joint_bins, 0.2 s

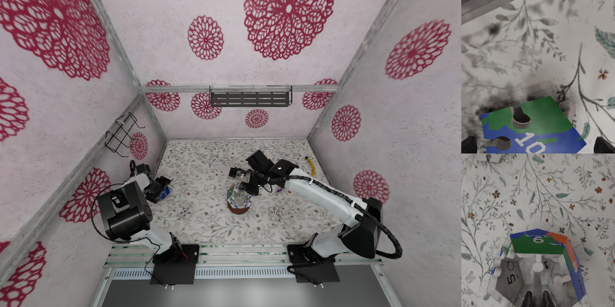R joints 45 91 82 -52 -17 -28, 238 8 197, 12 53 -84, 98 -22 0, 10. L joints 29 100 56 -34 6 -37, 300 454 25, 24 1 -97, 89 -41 22, 93. Camera -56 59 799, 64 0 -77, 0 -100 0

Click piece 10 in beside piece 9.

128 128 128 128 128 128 0 128 127 128 128 127 128 140
